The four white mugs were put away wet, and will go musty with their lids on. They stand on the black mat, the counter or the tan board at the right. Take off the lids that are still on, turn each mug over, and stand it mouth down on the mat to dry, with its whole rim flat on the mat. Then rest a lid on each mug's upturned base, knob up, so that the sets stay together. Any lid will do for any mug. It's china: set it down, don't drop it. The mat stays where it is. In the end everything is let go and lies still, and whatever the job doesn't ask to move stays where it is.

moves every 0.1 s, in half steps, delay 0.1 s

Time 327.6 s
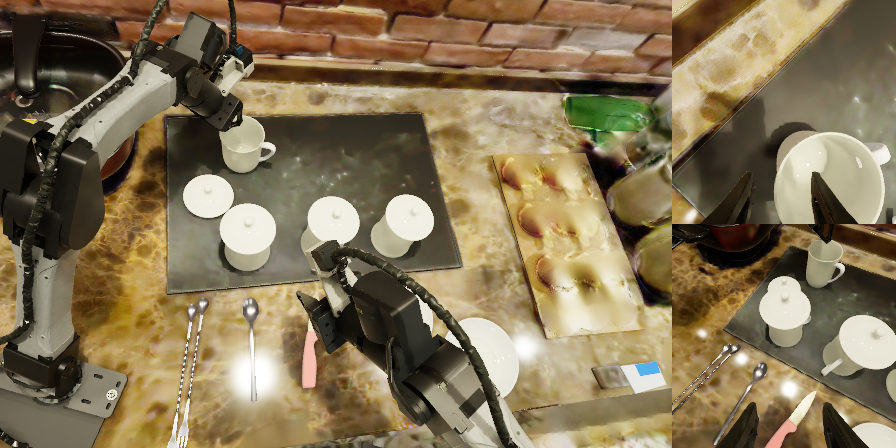C563 R521661298454566560580500560049 L483689388536586536581490442042

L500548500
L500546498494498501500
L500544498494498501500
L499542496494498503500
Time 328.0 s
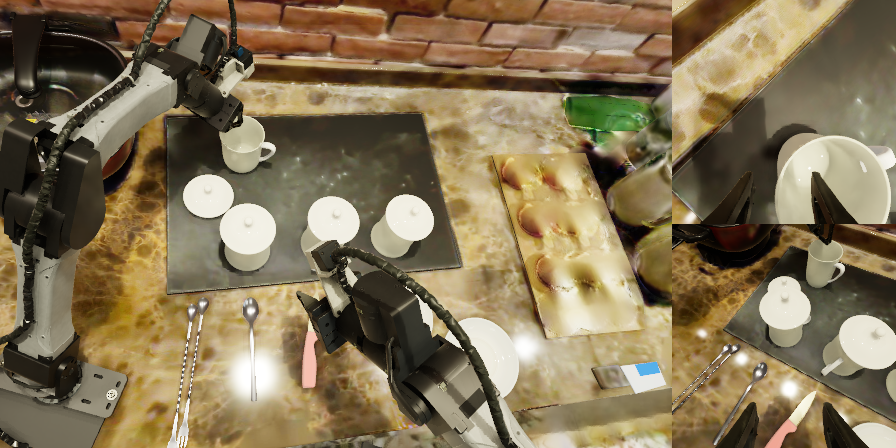C563 R521661298454566560580500560049 L483690389536586536581490442042

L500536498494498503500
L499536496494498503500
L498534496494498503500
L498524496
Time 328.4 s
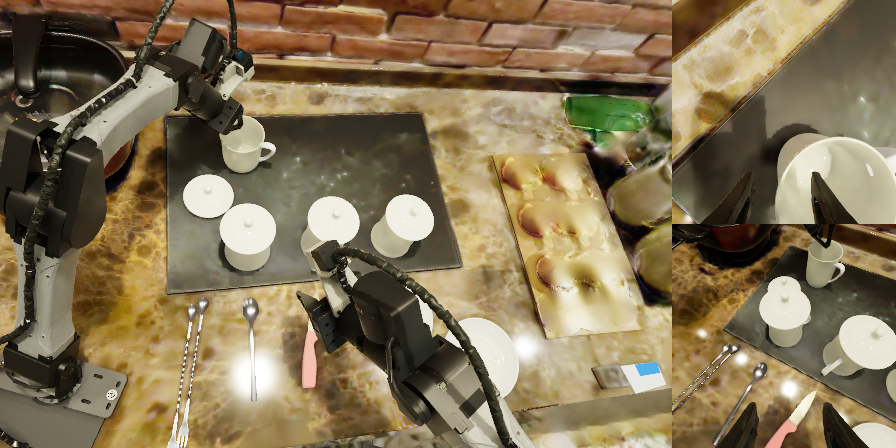C563 R521661298454566560580500560049 L483693388536587535581490442042

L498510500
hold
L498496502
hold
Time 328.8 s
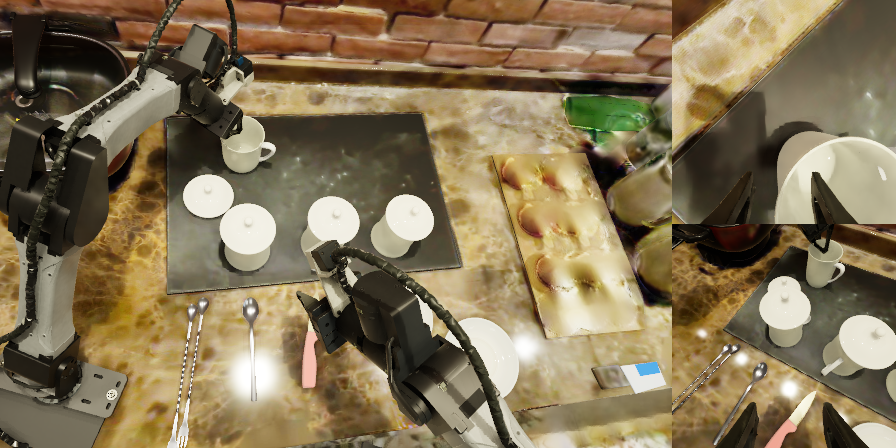C563 R521661298454566560580500560049 L483696388535587534581490442042

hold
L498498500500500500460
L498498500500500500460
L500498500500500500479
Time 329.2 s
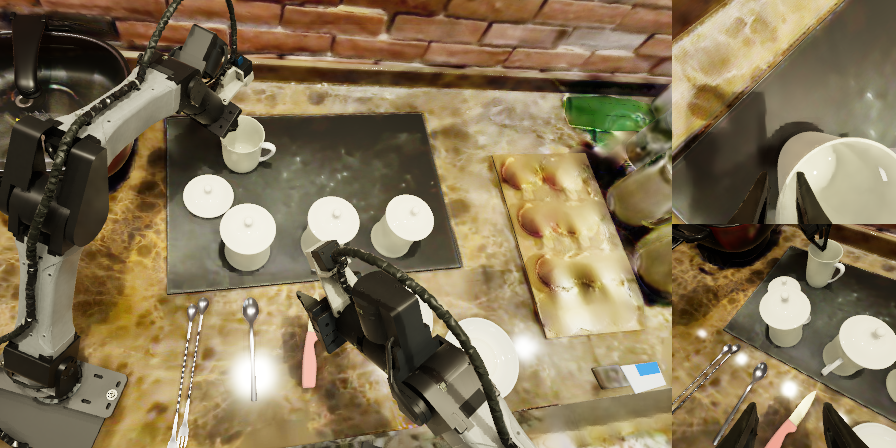C563 R521661298454566560580500560049 L483695388536587534581489442015

L498500500500500502491
L498500500500500502491
L498500500500500500491
R505492509497504510500 L498478498
R512486519495506521500 L500456498
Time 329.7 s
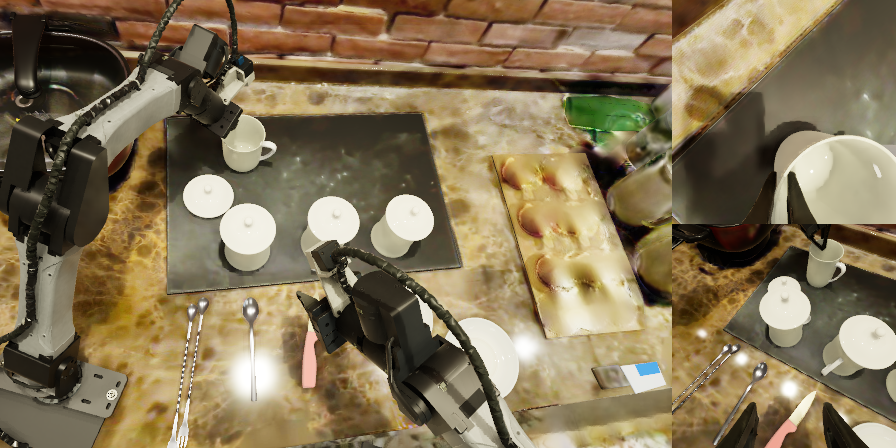C563 R521661298454566560580500560049 L484695388536587534581489442009

R513480523492510533500 L504430487495496495491
R511476521491512543500 L513406478492494487491
R499480510495506537500 L518412484496494482491
R497478508493506541500 L524414471490488471491
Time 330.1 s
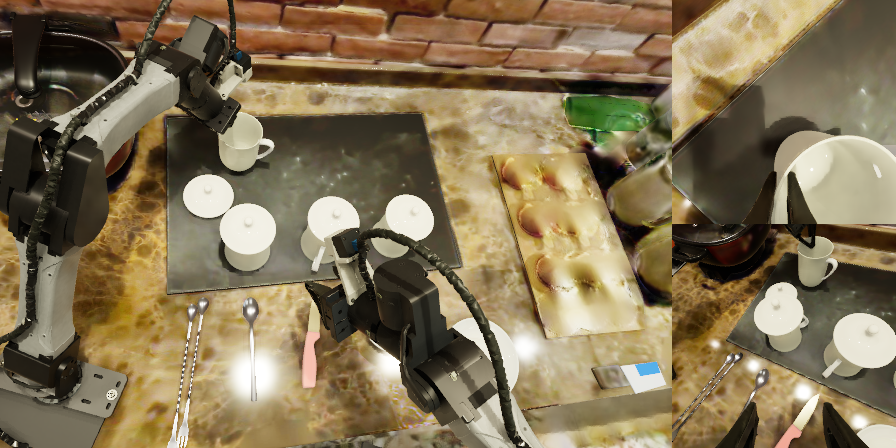C563 R524660301450563560582513555049 L482691386533589531583488445009

R497474510494508545500 L531416458487484459491
R502472516492512551500 L536404447484478452491
R502470516493512555500 L541394442483476446491
R500466516493512557500 L545390444482476442491
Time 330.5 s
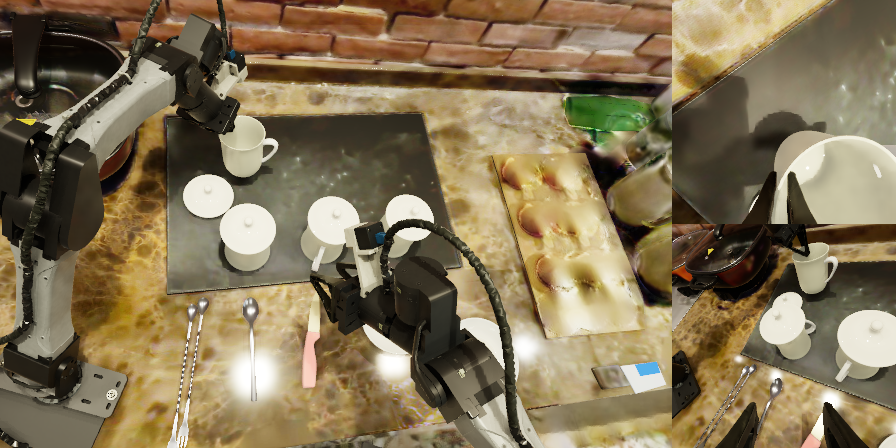C563 R526659303442556560581532549049 L483688381539589525586475456009

R500462516493512557500 L545396444482476440491
R500460516493512559540 L547402444482476440491
R502458518495512559540 L547404446482476440491
R504458518495512559527 L550398449484476438491
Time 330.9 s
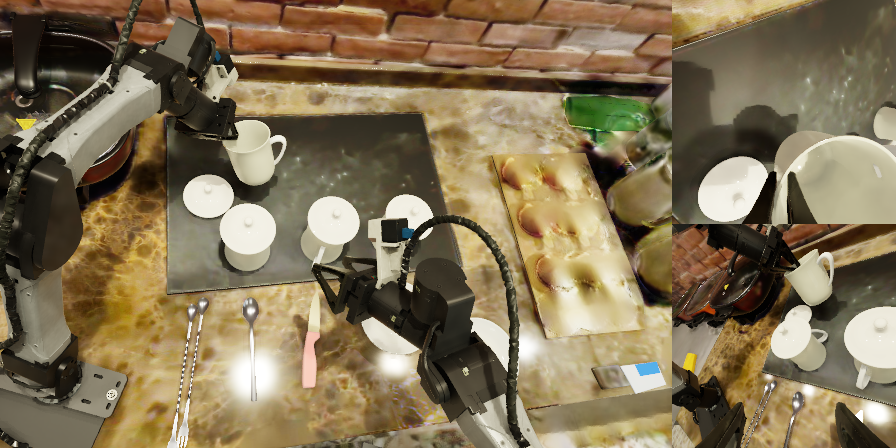C563 R527658306435544562574555539077 L486682371551584520585455474009

R504456518495512557506 L550394451484476438491
R504452518495512557500 L550392451486476435491
R506452517497512557500 L550392451486476435491
R508454519497514557500 L552392449486478435491
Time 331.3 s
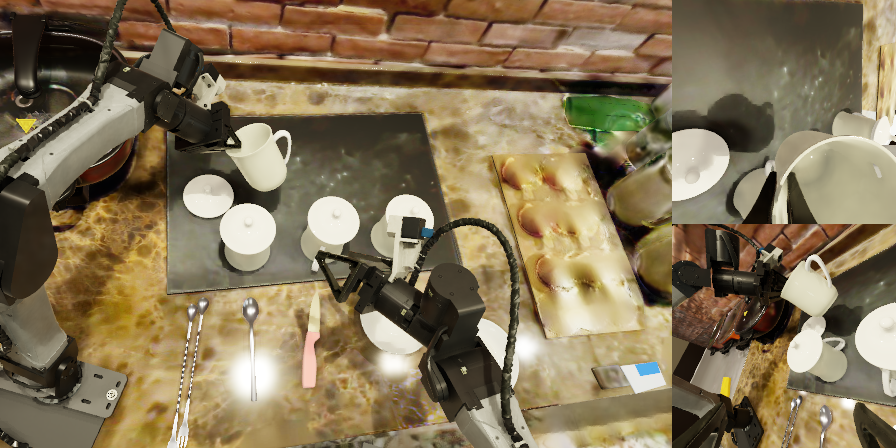C563 R528655309430531565560575529093 L489677363563575520577437496009

R510456519495514557500 L554390449486480435491
R511456521495514557500 L554388449488480435491
R513458523495514557500 L552388449488480435491
R513462523495514557500 L550386449488480435491
